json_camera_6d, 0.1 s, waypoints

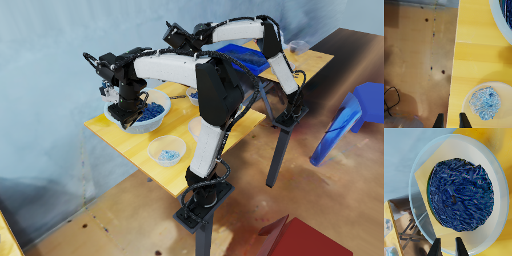R -122 -204 1011, -65 51 56, 75 30 59, 15. L -209 -11 791, -25 62 74, 60 -50 63, 16. Camera 676, 0 -78 -62
{"right": {"position": [-0.122, -0.204, 1.011], "rotation": [-0.135, -0.806, 0.577, 0.749, 0.298, 0.591], "gripper": 0.015}, "left": {"position": [-0.209, -0.011, 0.791], "rotation": [-0.762, -0.599, 0.245, 0.596, -0.503, 0.625], "gripper": 0.016}}

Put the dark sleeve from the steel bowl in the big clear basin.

{"right": {"position": [-0.021, -0.198, 1.015], "rotation": [-0.173, -0.749, 0.640, 0.840, 0.227, 0.492], "gripper": 0.015}, "left": {"position": [-0.208, -0.011, 0.791], "rotation": [-0.762, -0.599, 0.245, 0.595, -0.500, 0.629], "gripper": 0.015}}
